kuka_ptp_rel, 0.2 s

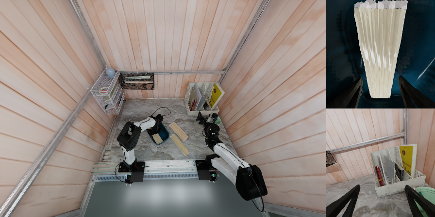R joints 10 52 17 38 16 12, 334 -295 251, 99 -11 5, -10 -97 -22, 91. L joints -34 106 68 -53 0 -65, 264 127 26, -2 1 -100, 51 -86 -2, 71. Camera -108 67 886, 62 -2 -78, -3 -100 1

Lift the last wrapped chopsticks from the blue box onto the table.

L: PTP_REL {A1 -0.01, A2 0.81, A3 -0.73, A4 1.41, A5 0.01, A6 0.07}
L: GRIP(72.3)
